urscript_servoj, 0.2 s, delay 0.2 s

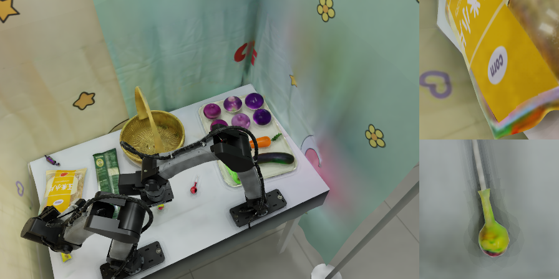R joints 70 105 76 -58 10 76, 143 84 77, 17 -2 -98, -11 -99 0, 44. L joints 58 72 20 8 38 111, 238 418 81, 82 15 -55, -50 -26 -83, 60. Camera -417 143 1164, 54 -24 -81, -42 -91 -1
servoj([1.2273, 1.8383, 1.3309, -1.0182, 0.1681, 1.3309]) # right
rq_move(135) # right
servoj([1.0165, 1.2579, 0.3537, 0.1339, 0.6653, 1.9451]) # left
rq_move(90) # left

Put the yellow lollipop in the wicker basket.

servoj([1.2127, 1.8842, 1.2203, -0.8335, 0.1694, 1.3074]) # right
rq_move(137) # right
